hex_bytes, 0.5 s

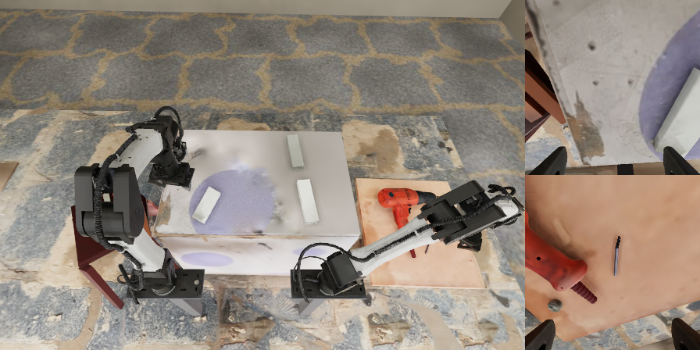R 628 904 347, -7 100 3, 85 8 -53, 93. L -256 772 460, 0 100 0, 99 0 -13, 76. Camera 1007, 1 84 55, 100 -2 0

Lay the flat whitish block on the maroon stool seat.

8008008008008008000117E9A538007FE7F69B631C
